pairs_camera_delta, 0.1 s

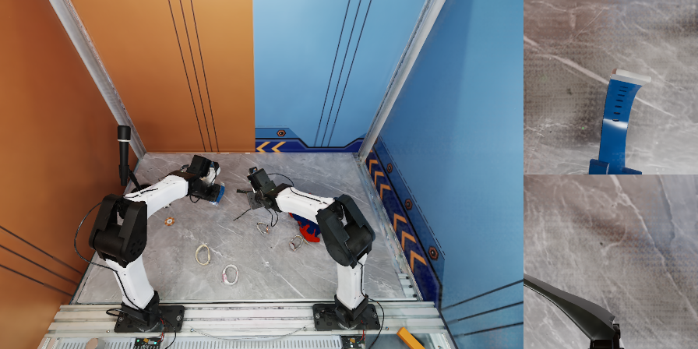R -20 91 929, -25 8 96, 92 -29 27, 15. L -195 80 939, 19 25 95, 95 20 -24, 20. Camera 855, 1 -66 -75

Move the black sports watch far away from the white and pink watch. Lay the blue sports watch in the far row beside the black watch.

R: position x=+2 y=-21 z=+37 rotation rx=-1.3 ry=+1.7 rz=+0.5 grip=-15 | L: position x=-24 y=-33 z=+31 rotation rx=+0.5 ry=-12.2 rz=-11.9 grip=-15
